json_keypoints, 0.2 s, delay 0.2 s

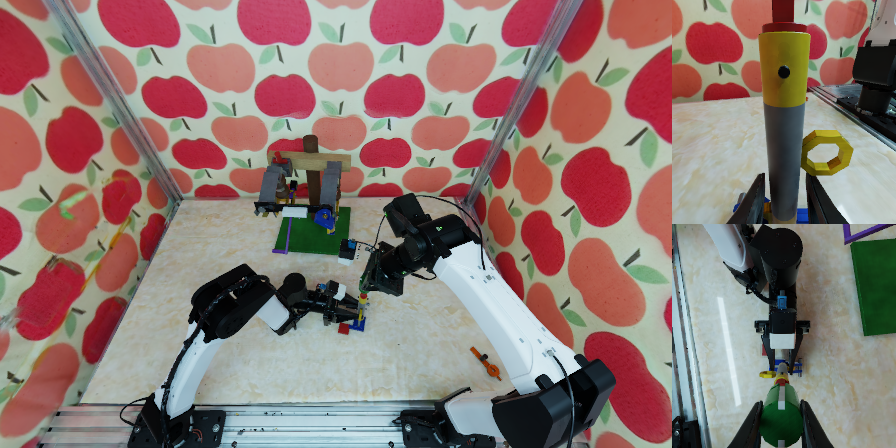R 249 -125 237, 12 48 -87, 98 -20 2, 28. L 253 -114 68, -20 -98 0, -98 20 -2, 31. Camera -59 -56 798, 65 0 -76, 0 -100 0
{"right": {"points": [234.2, -182.7, 340.9, 225.1, -120.0, 236.2, 272.1, -129.6, 237.3]}, "left": {"points": [276.1, 3.4, 67.8, 227.4, -109.3, 67.7, 277.6, -119.3, 68.9]}}

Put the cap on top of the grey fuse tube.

{"right": {"points": [233.3, -181.0, 332.1, 237.5, -120.6, 227.9, 257.1, -124.6, 228.4]}, "left": {"points": [276.1, 3.4, 67.8, 227.4, -109.2, 67.7, 277.5, -119.3, 68.8]}}
